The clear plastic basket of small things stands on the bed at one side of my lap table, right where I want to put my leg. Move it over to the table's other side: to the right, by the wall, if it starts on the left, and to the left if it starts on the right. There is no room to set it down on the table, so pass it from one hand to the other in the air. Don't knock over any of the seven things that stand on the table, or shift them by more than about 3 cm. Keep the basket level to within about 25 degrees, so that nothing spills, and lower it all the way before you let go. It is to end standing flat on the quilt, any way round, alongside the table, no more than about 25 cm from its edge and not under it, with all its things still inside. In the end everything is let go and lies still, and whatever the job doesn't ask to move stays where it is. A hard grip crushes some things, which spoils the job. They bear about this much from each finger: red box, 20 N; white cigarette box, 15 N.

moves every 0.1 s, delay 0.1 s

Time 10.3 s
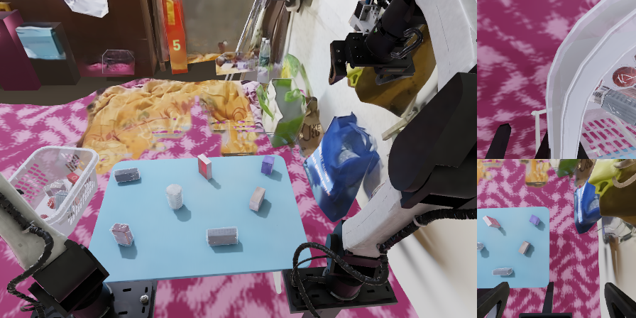C543 R562568383497588547600499508094 L369661355502599516507484598015

L496448499
L497449499
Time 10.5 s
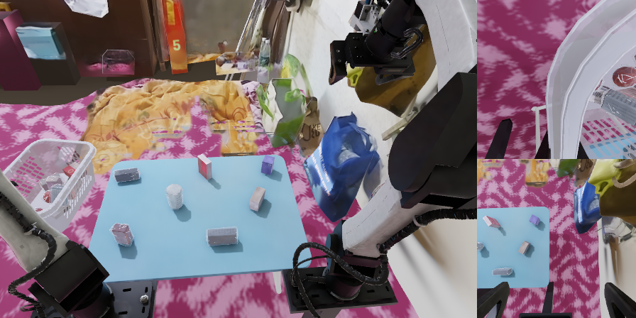C543 R562568383497588547600499508094 L369653355502599516507484598015

L497448499
L497448499
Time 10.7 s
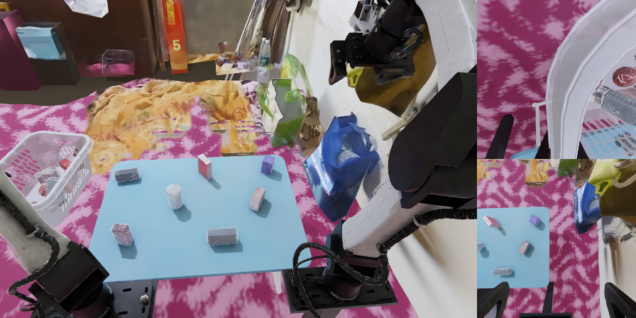C543 R562568383497588547600499508094 L369646355502599516507484598015

L497448498
R498501499499500500500 L500447501500503500490
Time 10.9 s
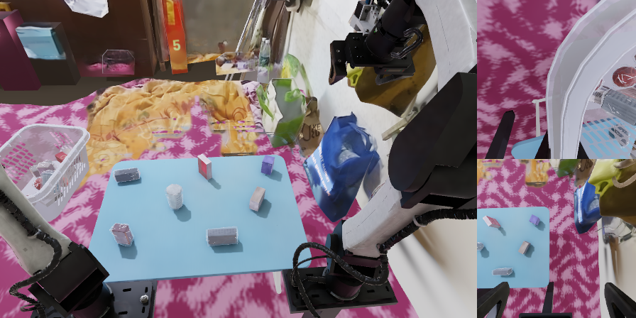C543 R562568383497588547600499508094 L368639356502599516507484598015

R495503498498500501500 L504447503500504500490
R494504497497500501500 L507448504499505500490
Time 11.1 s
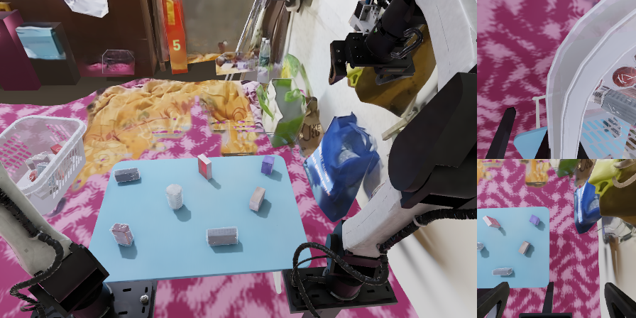C543 R562568383497588547600499508094 L368632356502599516507484598015

R491506496496501502500 L514452509499509500490
R490507495494501502500 L522455516499512500490
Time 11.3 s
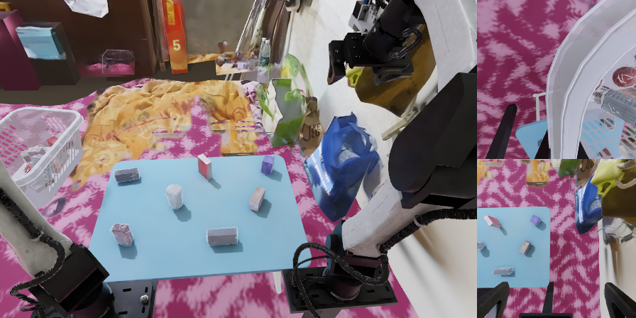C543 R561568383497588547600499509094 L368627356502599516507484598015

R490509493493502502500 L528459519499515500490
R490511492492502502500 L533467520500517500490
